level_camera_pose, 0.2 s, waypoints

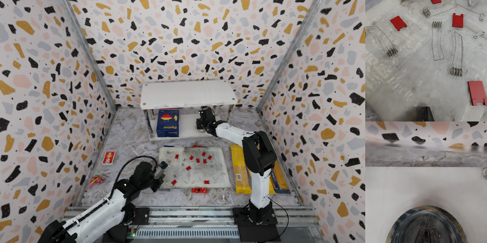R 138 741 641, -7 64 76, 99 0 10, 5. L -93 805 305, 54 69 48, 66 0 -75, 0. Camera 864, 1 76 65, 100 -1 0
R535685410493564576599500510005 L477701326554569548566500425000

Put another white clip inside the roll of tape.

R534684412493562578599499510001 L476702326553570548567500426000
